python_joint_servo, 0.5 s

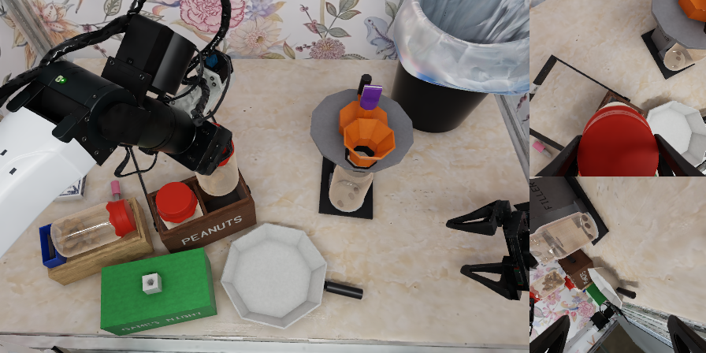R joints -35 85 52 -74 -48 4, 220 -306 119, 27 72 -64, -60 -39 -70, 92. L joints -30 92 96 -63 3 4, 333 103 252, 44 -30 -85, -56 -83 0, 67. Camera 3 -1 710, 51 3 -86, 3 -100 -2
right.servo_j([-0.610, 1.484, 0.913, -1.286, -0.835, 0.065])
right.gripper.move(0.092)
left.servo_j([-0.520, 1.600, 1.670, -1.093, 0.055, 0.069])
left.gripper.move(0.067)

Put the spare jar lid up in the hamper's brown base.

right.servo_j([-0.613, 1.478, 0.902, -1.300, -0.853, 0.068])
right.gripper.move(0.093)
left.servo_j([-0.520, 1.599, 1.653, -1.108, 0.053, 0.071])
left.gripper.move(0.055)
